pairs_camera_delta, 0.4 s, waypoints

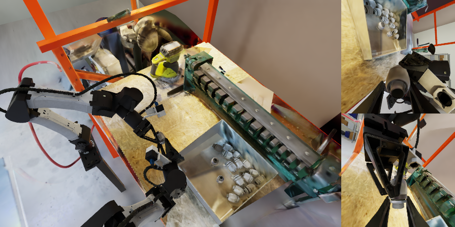R -28 113 733, -26 -80 55, 80 -50 -35, 31. L -57 101 735, 71 69 12, 18 -1 -98, 46. Camera 875, 1 -56 -83

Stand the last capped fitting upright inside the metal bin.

R: position x=+0 y=+0 z=-1 rotation rx=-0.1 ry=-0.2 rz=+0.6 grip=-31 | L: position x=+12 y=-14 z=-3 rotation rx=+2.7 ry=-0.7 rz=-15.3 grip=+1
